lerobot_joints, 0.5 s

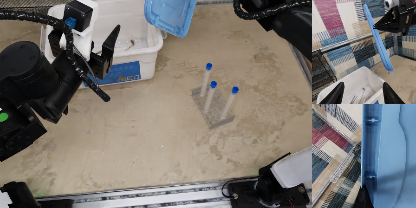R joints 23 81 86 -8 -23 45, 394 -70 438, 70 71 -6, 46 -51 -73, 0. L joints -54 55 47 13 -26 18, 266 66 371, 88 -48 5, -45 -86 -26, 60. Camera -119 -1 714, 51 -5 -86, -9 -100 0
{"right_j1.pos": 22.8, "right_j2.pos": 81.3, "right_j3.pos": 86.2, "right_j4.pos": -7.8, "right_j5.pos": -22.9, "right_j6.pos": 45.1, "right_grip.pos": 0, "left_j1.pos": -54.1, "left_j2.pos": 55.4, "left_j3.pos": 47.0, "left_j4.pos": 13.4, "left_j5.pos": -26.4, "left_j6.pos": 17.7, "left_grip.pos": 63}

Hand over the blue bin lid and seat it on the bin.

{"right_j1.pos": 24.7, "right_j2.pos": 82.7, "right_j3.pos": 75.6, "right_j4.pos": 25.3, "right_j5.pos": -22.7, "right_j6.pos": 52.7, "right_grip.pos": 0, "left_j1.pos": -54.1, "left_j2.pos": 55.4, "left_j3.pos": 47.0, "left_j4.pos": 13.4, "left_j5.pos": -26.4, "left_j6.pos": 17.7, "left_grip.pos": 64}
